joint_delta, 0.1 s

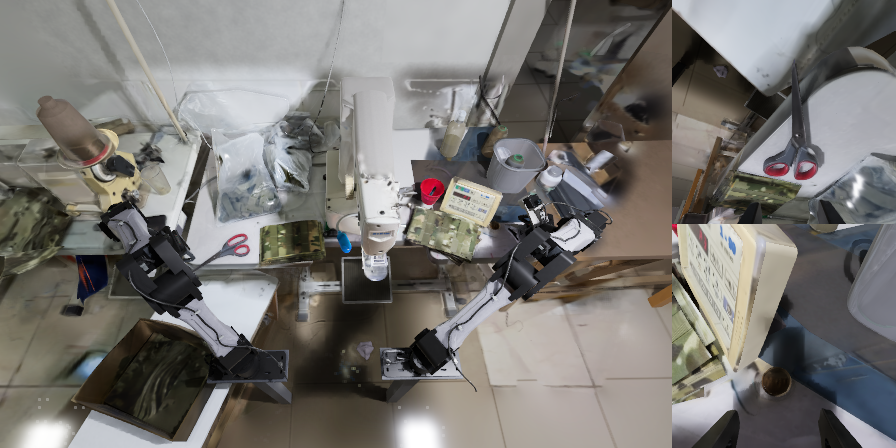R joints -57 133 108 -55 -54 -84, 379 -556 86, 74 35 -57, 49 -87 10, 51. L joints 43 108 88 -74 22 -80, 288 416 106, 20 -31 -93, 83 56 -1, 35. Camera -192 -28 985, 54 1 -84, -1 -100 -3

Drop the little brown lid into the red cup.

R503615651340465426501 L500500500500500500501
